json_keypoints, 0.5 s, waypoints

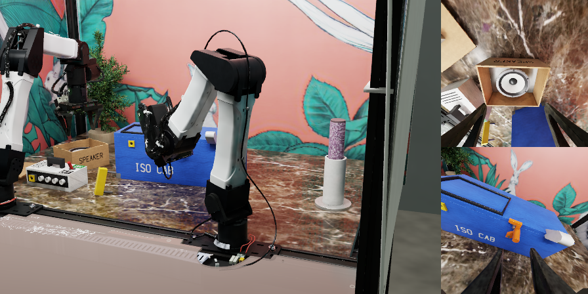R 262 -66 130, 96 13 -25, 21 -92 34, 41. L 377 326 117, 1 -1 -100, 94 -35 1, 91. Camera -973 -642 518, 90 34 -27, 35 -94 0
{"right": {"points": [147.3, -80.7, 159.8, 256.0, -37.9, 119.2, 268.8, -93.3, 140.0]}, "left": {"points": [376.7, 327.0, 237.3, 429.7, 306.4, 117.9, 325.3, 345.1, 116.8]}}

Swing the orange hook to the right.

{"right": {"points": [183.7, -74.7, 153.1, 292.5, -32.1, 112.6, 305.1, -86.6, 133.0]}, "left": {"points": [376.2, 327.0, 236.2, 429.3, 305.9, 116.5, 323.7, 345.6, 115.9]}}
